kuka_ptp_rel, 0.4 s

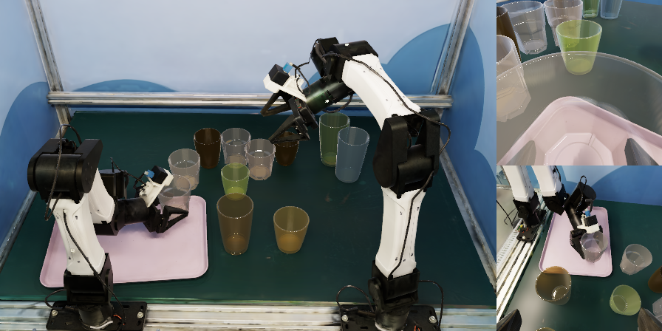R joints 20 101 107 -80 -56 -73, 286 -56 310, -14 84 -53, 98 17 2, 97. L joints -1 93 14 47 49 25, 293 173 57, 54 -77 -36, -82 -57 0, 74. Camera -622 -20 963, 76 1 -65, 2 -100 0

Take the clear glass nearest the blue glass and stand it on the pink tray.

R: PTP_REL {A1 0.28, A2 -0.61, A3 -1.10, A4 4.81, A5 1.54, A6 4.78}
R: GRIP(97.6)
L: PTP_REL {A1 0.02, A2 3.06, A3 -0.32, A4 4.27, A5 0.10, A6 0.13}
L: GRIP(66.6)
